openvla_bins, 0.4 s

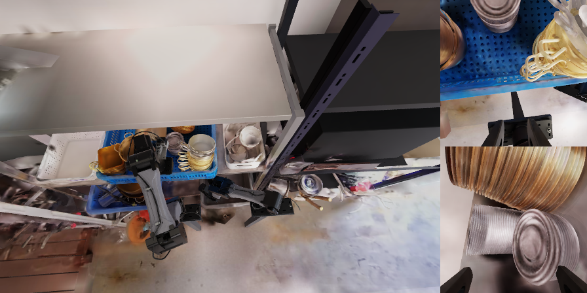R -33 209 1424, 15 -69 71, 29 71 64, 88. L -229 87 821, 8 15 99, 100 0 -8, 25. Camera 1003, 0 -46 -89

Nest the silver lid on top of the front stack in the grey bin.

128 128 128 128 128 128 244 128 128 128 128 128 128 72
